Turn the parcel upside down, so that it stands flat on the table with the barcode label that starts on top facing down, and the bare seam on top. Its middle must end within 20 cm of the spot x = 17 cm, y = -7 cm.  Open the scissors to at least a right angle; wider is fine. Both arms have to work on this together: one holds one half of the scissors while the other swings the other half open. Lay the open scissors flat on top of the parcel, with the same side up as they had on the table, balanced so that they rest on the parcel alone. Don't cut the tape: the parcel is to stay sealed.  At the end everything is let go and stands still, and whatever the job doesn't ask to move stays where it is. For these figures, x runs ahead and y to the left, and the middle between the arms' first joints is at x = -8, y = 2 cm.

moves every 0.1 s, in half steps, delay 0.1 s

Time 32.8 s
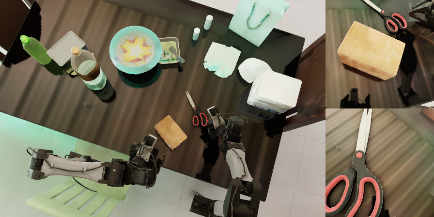C577 R553798310467572561587498549022 L489757270549569553584479450091

R487510536500494500500
R490496541504496498500
R490498546504496498500
R492500536
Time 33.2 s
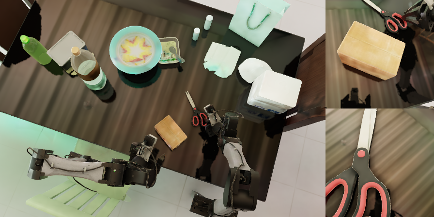C577 R550804313465575557586501551022 L489757270549569553584479450091

R498502526502498499500
R503500523
R505498522502500499500
R503498523
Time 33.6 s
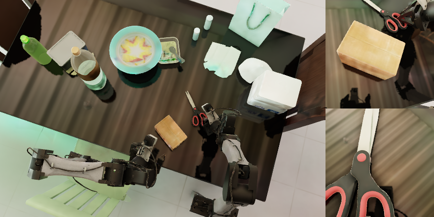C577 R549807314464576554585503553022 L489757270549569553584479450091

R503498523502500499500
R504502520
R502502517
R504502512
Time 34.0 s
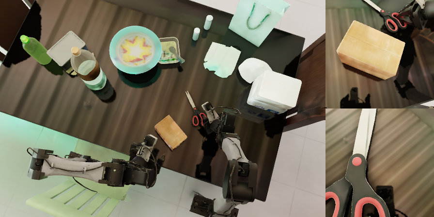C577 R549808316464576555585503553022 L489758270549569553584479450091

R502500508
R504502507
R504502507
R504502507
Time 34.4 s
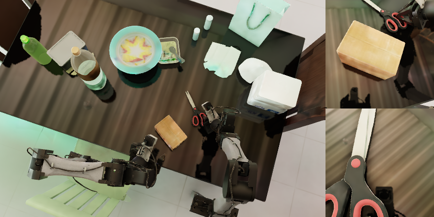C577 R549808316464575555585502553022 L489758270549569553584479450091

R503502505
hold
hold
hold
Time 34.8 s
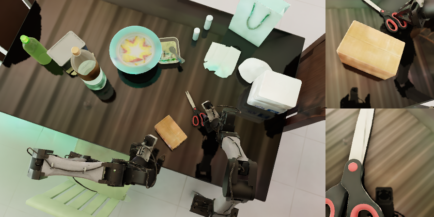C577 R549808317464575555585502553022 L489758270549569553584479450091

hold
R501502497497500499479 L498502501500500500463
R501500497497500499479 L498500501500500500463
R501502497497500499490 L500502500500500500481
R501502497497500499490
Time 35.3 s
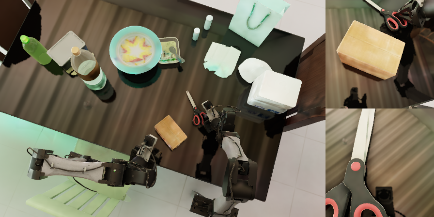C577 R549808317464575555585502553012 L489758270549569553584479450055

R501502497498500501490
hold
R498470496 L499504503
R497440495 L501510506501502497500
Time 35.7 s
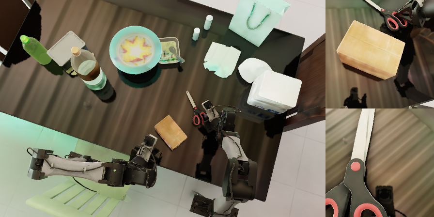C577 R549808317464576554585502553012 L489758270549569553584479450055

R497414495 L502514508502504495500
R498414496 L502514508502504495500
R490396498509502500490 L502510508501506493500
R484388495511504499490 L506502506502508490500
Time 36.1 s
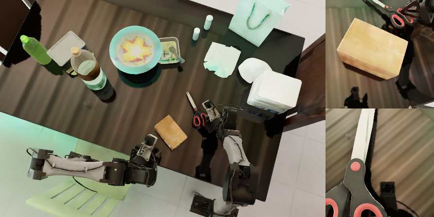C577 R549803315464579550585505552012 L489760270549570553584479450055

R476378490512506501490 L505504509501508488500
R483392498513506502490 L504504507502508490500
R484394495513508502490 L506504506502508490500
R479398486509512504490 L508504507503508489500
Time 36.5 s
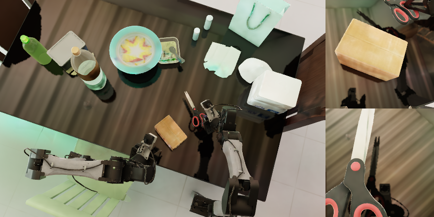C577 R546791313465579551585503553012 L489762271551569551582477448055

R473388478509512504490 L506506508503508489500
R477398487511510503490 L506502506503508489500
R472404481514514504490 L508500507503508489500
R465418469511518503490 L508500507502508487500
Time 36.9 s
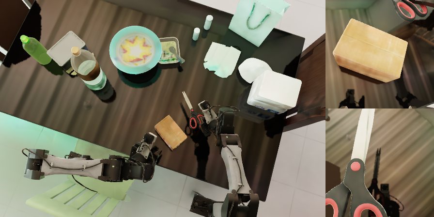C577 R542781309467579552586503551012 L489763272554567551581476446055

R453422455509520504490 L507504510502508487500
R467438463509518504490 L506502506502508490500
R470460457507522505490 L507500505503508489500
R467480450505524504490 L510500506502510487500
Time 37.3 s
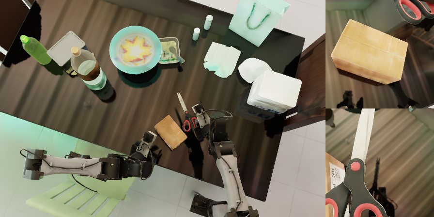C577 R534772303469578555588501548012 L489765274556566550579474445055

R453484437505526504490 L506504508502510487500
R466474457510522506490 L507500505503508489500
R471470463513524507490 L511498503502508487500
R470474461512528505490 L511498503502508487500
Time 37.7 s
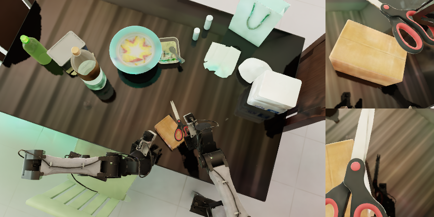C577 R526773293473580554590501544012 L489767275559565549577473443055

R462478454512526505490 L508502507502508487500
R466474461513522507490 L507500505502508487500
R490490481513524507490 L507496505502508487500
R504504495513524507490 L509494504502508487500
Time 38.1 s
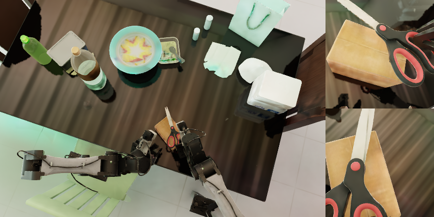C577 R518773285476580555592500540012 L490768275561564547576471442055

R504512500513522507490 L509494504503508489500
R499502507516518509490 L508494502503508489500
R493488517520514512490 L507494501503506489500
R491482521521512514490 L505494502503506489500
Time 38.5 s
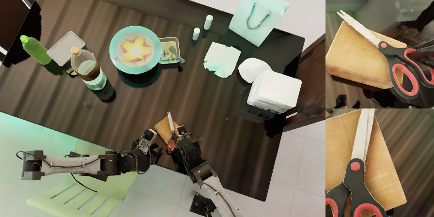C577 R519779281482583553594498534012 L490769276562563546574470440055

R491482521521512514490 L505494502503506489500
R490484519520512512490 L504494503503506489500
R490486519520510512490 L504492503503506489500
R492484520520510512490 L505492502502504490500
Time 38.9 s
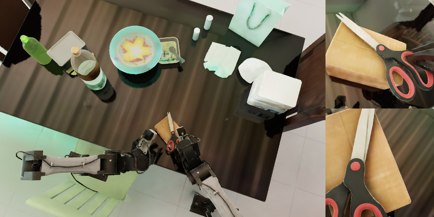C577 R518781280482582555595499533012 L490770276564562546574469440055

R493482522517510511490 L505490502502504492500
R493476522517510511490 L505492502502504492500
R493476522517508511490 L504492503503504494500
R495476521517508511490 L503494501
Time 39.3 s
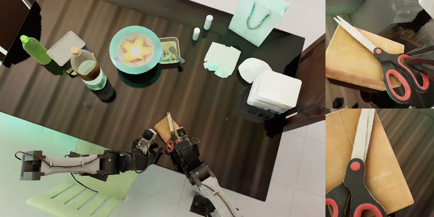C577 R518782280483581556595499532012 L491769276566560545572468439055

R495476521517508511490 L503496501
R495476521516508509490
R496476518516506509490
R495474516514504509490
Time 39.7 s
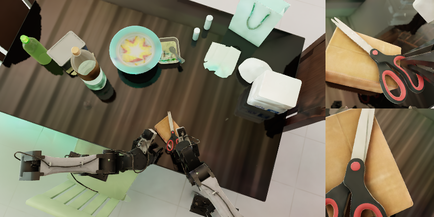C577 R518782281483580558595499530012 L491769276567559545571467437055

R495478512510502506490
R496484509506502503490
R497492504
R498496501
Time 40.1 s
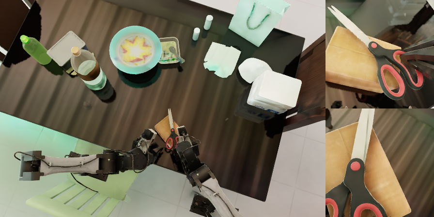C577 R517780283482577562596501528012 L491769276567559545571467437055

hold
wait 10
L514518513499494507500
L527532524499492514500
L528530523499492514500
